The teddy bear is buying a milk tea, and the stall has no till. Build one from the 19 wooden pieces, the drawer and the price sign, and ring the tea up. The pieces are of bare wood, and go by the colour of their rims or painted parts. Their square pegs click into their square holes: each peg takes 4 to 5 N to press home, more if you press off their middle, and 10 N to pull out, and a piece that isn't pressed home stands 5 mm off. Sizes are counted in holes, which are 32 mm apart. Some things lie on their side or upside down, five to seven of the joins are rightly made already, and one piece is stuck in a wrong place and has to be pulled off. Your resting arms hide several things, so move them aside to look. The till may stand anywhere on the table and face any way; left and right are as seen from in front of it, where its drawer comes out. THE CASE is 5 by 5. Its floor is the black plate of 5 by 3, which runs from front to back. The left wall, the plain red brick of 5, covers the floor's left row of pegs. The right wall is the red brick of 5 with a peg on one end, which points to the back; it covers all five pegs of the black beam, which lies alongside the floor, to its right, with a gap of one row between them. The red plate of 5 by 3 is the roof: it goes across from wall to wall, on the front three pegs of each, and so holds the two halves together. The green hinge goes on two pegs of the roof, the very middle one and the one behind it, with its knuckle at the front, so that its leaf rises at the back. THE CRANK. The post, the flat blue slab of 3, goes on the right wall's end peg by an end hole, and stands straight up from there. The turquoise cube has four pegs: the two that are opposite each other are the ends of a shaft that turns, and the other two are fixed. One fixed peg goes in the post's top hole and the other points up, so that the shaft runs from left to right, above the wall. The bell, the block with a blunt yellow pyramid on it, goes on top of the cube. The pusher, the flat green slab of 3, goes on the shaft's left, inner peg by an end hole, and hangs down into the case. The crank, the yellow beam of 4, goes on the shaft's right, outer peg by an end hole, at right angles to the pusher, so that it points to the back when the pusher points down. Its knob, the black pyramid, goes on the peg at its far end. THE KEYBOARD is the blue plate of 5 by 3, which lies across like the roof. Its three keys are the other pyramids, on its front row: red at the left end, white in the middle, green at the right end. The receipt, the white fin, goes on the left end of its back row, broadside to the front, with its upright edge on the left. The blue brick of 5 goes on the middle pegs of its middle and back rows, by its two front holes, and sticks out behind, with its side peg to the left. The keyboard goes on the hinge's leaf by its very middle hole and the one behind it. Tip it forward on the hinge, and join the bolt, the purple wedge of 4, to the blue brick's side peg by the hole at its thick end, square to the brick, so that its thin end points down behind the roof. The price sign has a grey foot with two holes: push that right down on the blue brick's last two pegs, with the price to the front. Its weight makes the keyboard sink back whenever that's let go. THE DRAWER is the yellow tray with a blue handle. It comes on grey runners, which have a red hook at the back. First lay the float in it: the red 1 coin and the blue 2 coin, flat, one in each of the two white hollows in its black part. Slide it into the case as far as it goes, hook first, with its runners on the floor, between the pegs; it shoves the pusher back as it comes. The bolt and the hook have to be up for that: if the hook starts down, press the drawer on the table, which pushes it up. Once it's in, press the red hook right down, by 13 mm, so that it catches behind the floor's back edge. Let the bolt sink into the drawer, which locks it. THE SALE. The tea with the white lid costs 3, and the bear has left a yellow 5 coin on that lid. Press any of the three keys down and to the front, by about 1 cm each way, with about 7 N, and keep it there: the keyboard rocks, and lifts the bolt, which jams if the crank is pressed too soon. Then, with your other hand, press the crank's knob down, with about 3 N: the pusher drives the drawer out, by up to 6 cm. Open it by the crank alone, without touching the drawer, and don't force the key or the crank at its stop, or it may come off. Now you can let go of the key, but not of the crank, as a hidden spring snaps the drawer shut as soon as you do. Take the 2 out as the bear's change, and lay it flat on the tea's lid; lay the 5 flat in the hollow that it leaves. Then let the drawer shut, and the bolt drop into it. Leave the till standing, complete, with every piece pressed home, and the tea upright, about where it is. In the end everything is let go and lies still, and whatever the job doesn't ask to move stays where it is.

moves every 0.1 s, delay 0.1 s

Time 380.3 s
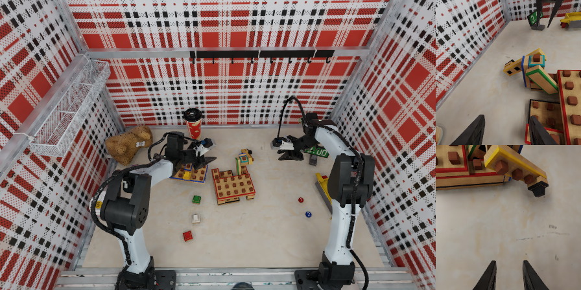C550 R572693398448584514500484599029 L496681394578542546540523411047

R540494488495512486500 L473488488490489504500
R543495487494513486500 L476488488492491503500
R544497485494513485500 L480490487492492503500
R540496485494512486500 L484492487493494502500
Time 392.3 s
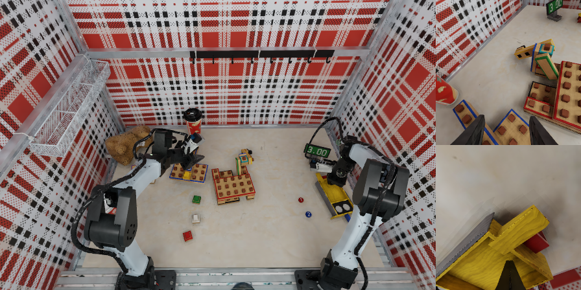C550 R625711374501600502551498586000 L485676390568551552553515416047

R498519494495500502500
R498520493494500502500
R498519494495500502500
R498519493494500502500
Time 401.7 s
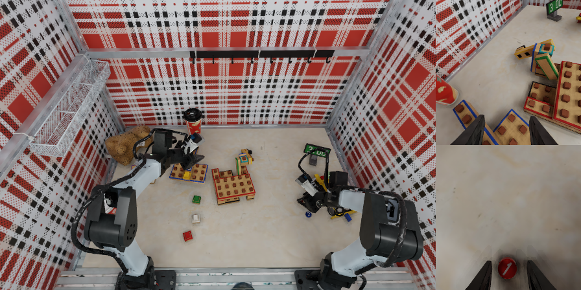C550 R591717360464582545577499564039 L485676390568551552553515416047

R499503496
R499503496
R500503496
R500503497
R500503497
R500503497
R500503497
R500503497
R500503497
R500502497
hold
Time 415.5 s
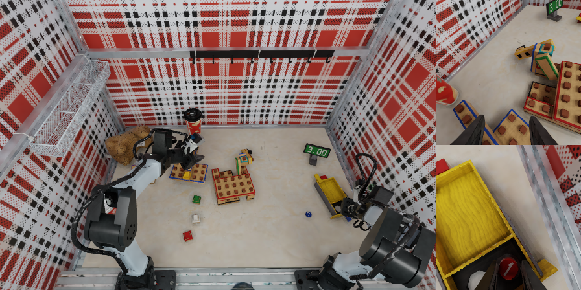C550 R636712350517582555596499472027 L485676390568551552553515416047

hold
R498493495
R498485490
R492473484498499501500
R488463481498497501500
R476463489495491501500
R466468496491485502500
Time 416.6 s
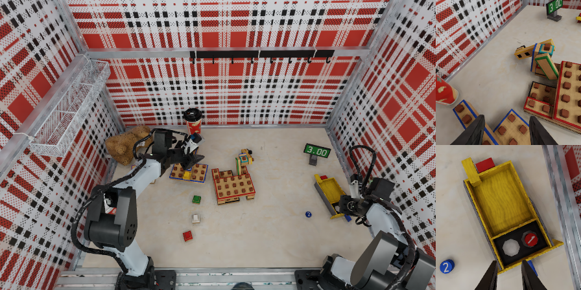C550 R622700346505588547599500488027 L485676390568551552553515416047

R459489499485480500500
R460499494484481499500
R461503491483481498500
R463507489484481497500
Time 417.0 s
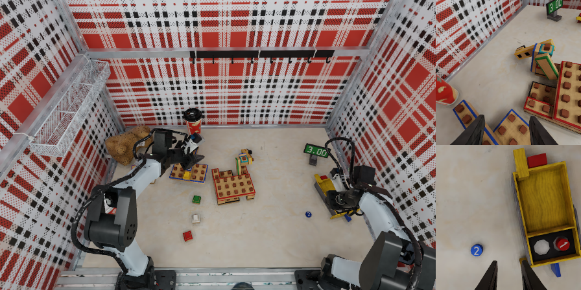C550 R608699347496594534600501510027 L485676390568551552553515416047

R467508489486481496500
R479504491490487497500
R486506493492490497500
R490507496494492497500
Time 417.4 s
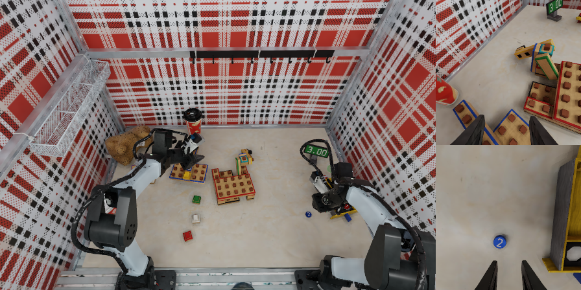C550 R599703344494597522597501524027 L485676390568551552553515416047

R490509497495491497500
R490509498496491497500
R494506498498494498500
R497507498499496499500
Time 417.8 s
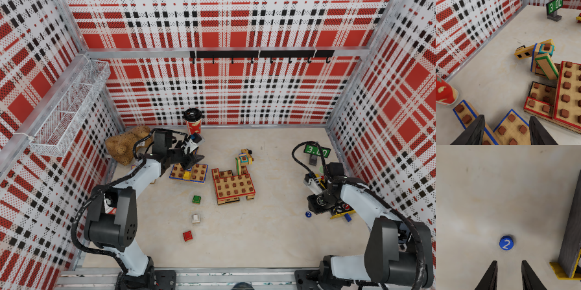C550 R596706344494599516595500531027 L485676390568551552553515416047

R499507498500497499500
R499508498500497499500
R500508499
R500508500
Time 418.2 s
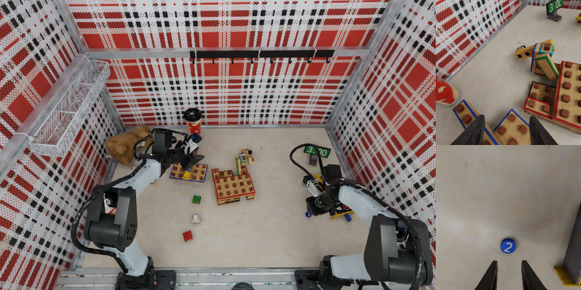C550 R596709343495599516595500531027 L485676390568551552553515416047

R499507500
R499504500
hold
hold
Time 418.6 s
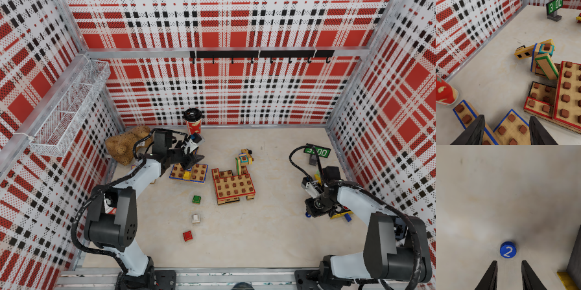C550 R596711343495598516595500532027 L485676390568551552553515416047

hold
hold
R499500498
hold
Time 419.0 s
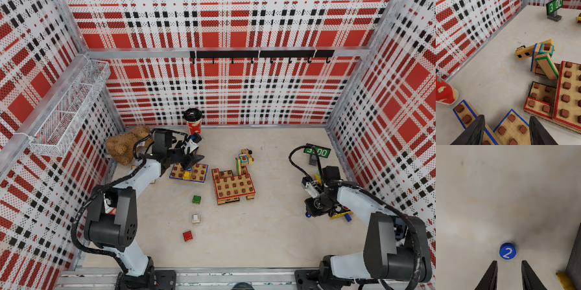C550 R596711343495598517595499533027 L485676390568551552553515416047

hold
hold
hold
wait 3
R500505499499500500515
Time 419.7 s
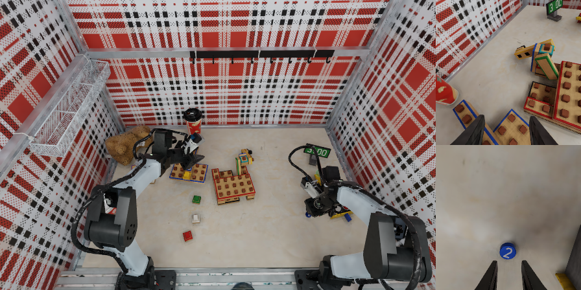C550 R596711343495598517594499534027 L485676390568551552553515416047

R500509499499500500515
R500510500499500500509
R500510502
R500508505
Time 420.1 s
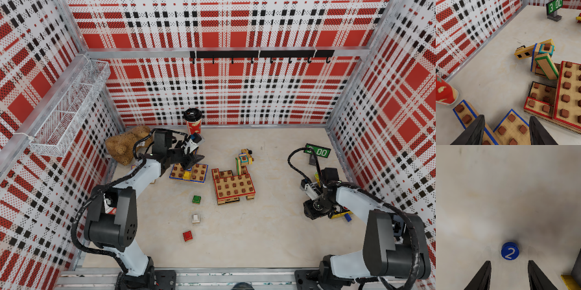C550 R596713342495599514594500534041 L485676390568551552553515416047

R500508505
R500508505
R500508505
R500507506
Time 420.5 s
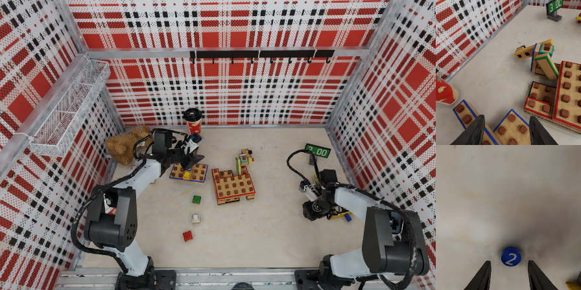C550 R595716342495599513594500534041 L485676390568551552553515416047

R500506506
R500504506
R500502505
R500501504
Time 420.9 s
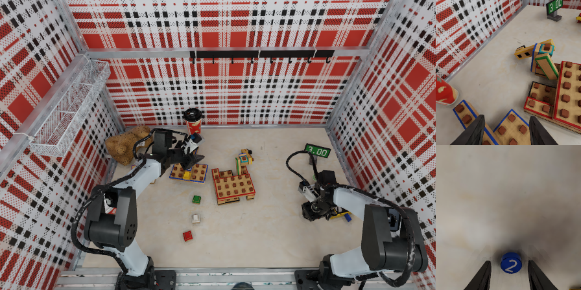C550 R595718342495599514594500534041 L485676390568551552553515416047

R501500504
R501500504
R501500503
R501500503
R501500504
R501500504
R501500503
R501500503
R501500504
R501500504
R501500503
R501500503
R501500504
R501500503
R501500503
R501500503
R501500503
R501500504
R501500503
R501500502
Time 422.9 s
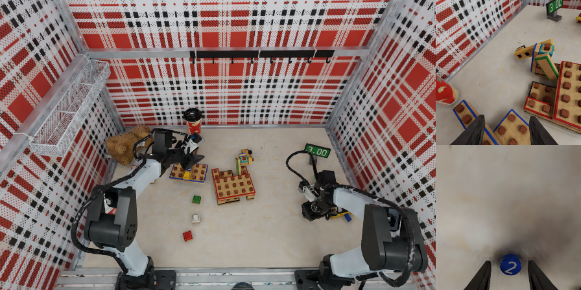C550 R595718343495599515594500534041 L485676390568551552553515416047

hold
hold
R500500501501500500469
R500500501501500500469
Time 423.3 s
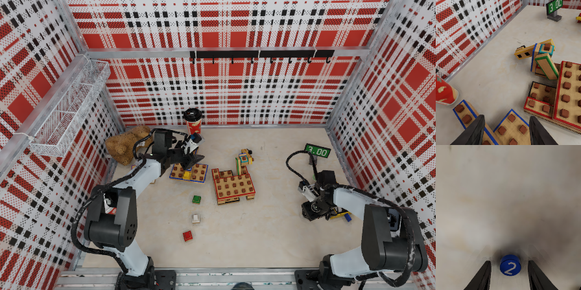C550 R595718343495599515594500534034 L485676390568551552553515416047

R500500501501500500483
R500500501501500500489
R500500501501500500489
R500500501501500500489
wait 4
R500491501
R500482501500500500490
R504466502500503500490
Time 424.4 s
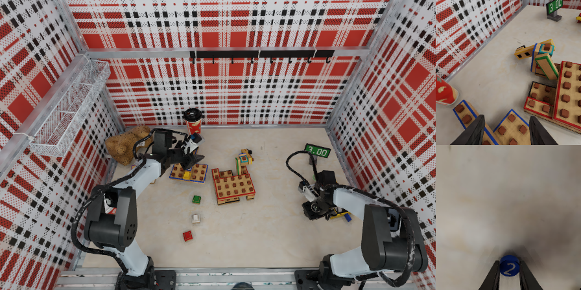C550 R595718342495599515594500534022 L485676390568551552553515416047

R509452505500506500490
R518450508501514500490
R525457505499520500490
R528469499497524501490
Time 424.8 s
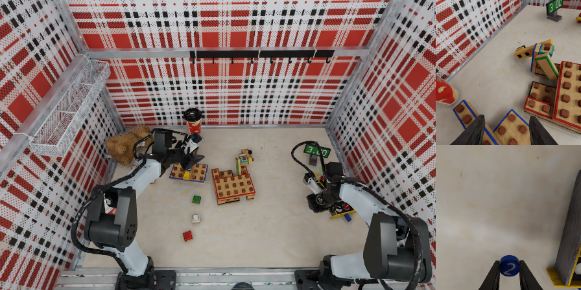C550 R598706346496598519596498529022 L485676390568551552553515416047

R529475498496525501490
R530480499497526501490
R531484501498526501490
R532492500498526501490
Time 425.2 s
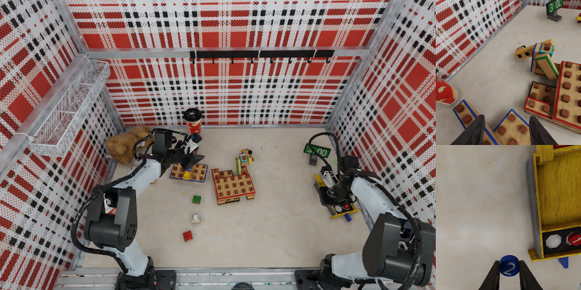C550 R608699347500598518600499505022 L485676390568551552553515416047

R532496500499526501490
R533501501499526501490
R534503503500526500490
R525500505501519499490
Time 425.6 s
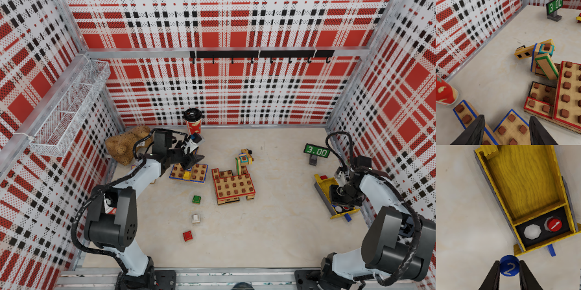C550 R619700345503599514597500476022 L485676390568551552553515416047

R520503507503516498490
R517505508503513498490
R518510507503512499490
R516513503501511499490
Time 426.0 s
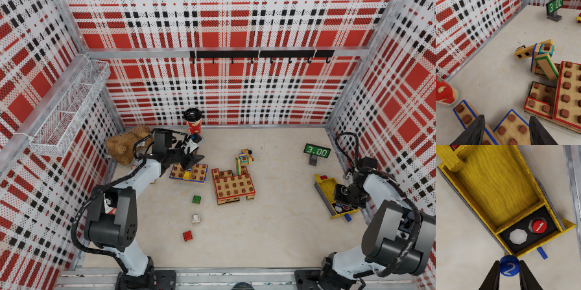C550 R624703347506599515593500464022 L485676390568551552553515416047

R511509501501508499490
R507507502501505499490
R505506502501504499490
R504508501501503500490
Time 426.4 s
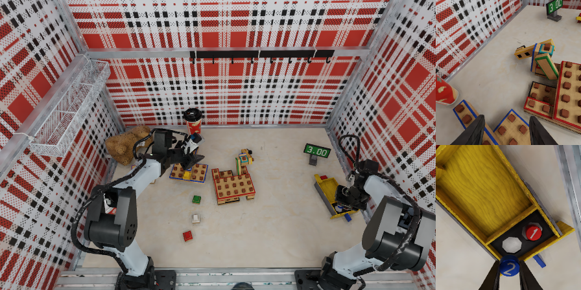C550 R625706347507599515591500460022 L485676390568551552553515416047

R504509500500503500490
R503510501
R503509502
R503506501
